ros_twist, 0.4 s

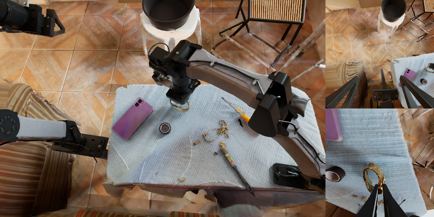R 213 29 55, -1 -3 -100, 92 -40 1, 12. L 276 436 304, 47 -3 -88, -4 -100 1, 92. Camera -84 -1 715, 35 14 -93, 16 -98 -9

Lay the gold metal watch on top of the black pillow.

right_twist: {linear: {x: 0.019, y: -0.146, z: 0.038}, angular: {x: -0.04, y: 0.03, z: -0.07}}
right_gripper: {position: 0.000}
left_twist: {linear: {x: 0.000, y: 0.000, z: 0.000}, angular: {x: 0.00, y: 0.00, z: 0.00}}
left_gripper: {position: 0.092}
